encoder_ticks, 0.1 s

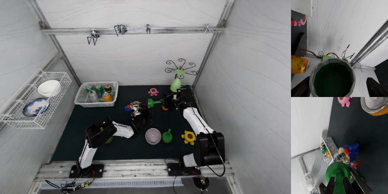R joints 3 82 61 -19 -34 76, 390 -185 215, 60 60 -54, -50 -24 -83, 12. L joints -58 123 64 68 -40 -102, 384 -91 193, 95 -29 11, -1 33 94, 88. Camera -135 -60 882, 65 -1 -76, -2 -100 0
2083,2979,2744,1828,1659,2910,12,1387,3445,2772,2825,1597,882,88

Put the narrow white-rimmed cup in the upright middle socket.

2083,2979,2744,1828,1659,2910,0,1393,3460,2797,2799,1606,877,89
